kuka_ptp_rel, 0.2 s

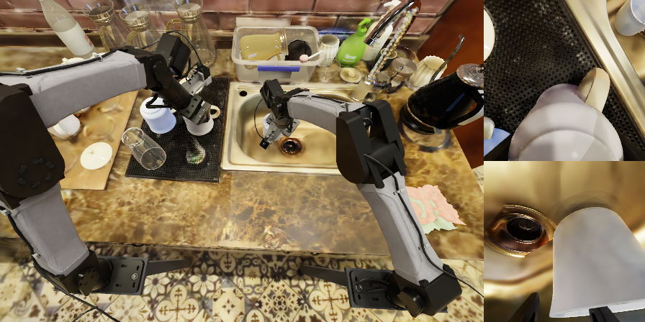R joints 29 156 123 -41 22 -116, 518 -130 87, 38 -20 -90, 61 79 8, 49. L joints -20 122 97 -44 5 11, 456 170 236, 29 -19 -94, -54 -84 0, 86. Camera 56 0 734, 43 3 -90, 4 -100 -2

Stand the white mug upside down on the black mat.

R: PTP_REL {A1 0.34, A2 -0.77, A3 -0.91, A4 -0.71, A5 0.09, A6 0.83}
R: GRIP(49.6)
L: GRIP(45.6)
